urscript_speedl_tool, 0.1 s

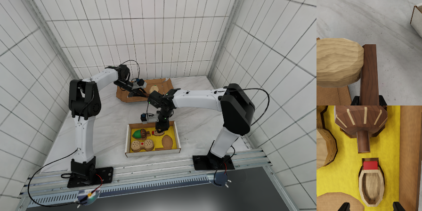R 4 606 363, -23 97 -4, -2 4 100, 46. L -87 537 563, 82 58 -6, -22 23 -95, 17. Camera 675, 0 75 66, 100 0 0

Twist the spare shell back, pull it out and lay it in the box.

speedl(in_tool([-0.086, 0.115, -0.102, -0.22, 0.05, 0.88]), a=5) # right
rq_move(130) # right
speedl(in_tool([0.000, 0.000, 0.000, 0.00, 0.00, 0.00]), a=5) # left
rq_move(249) # left
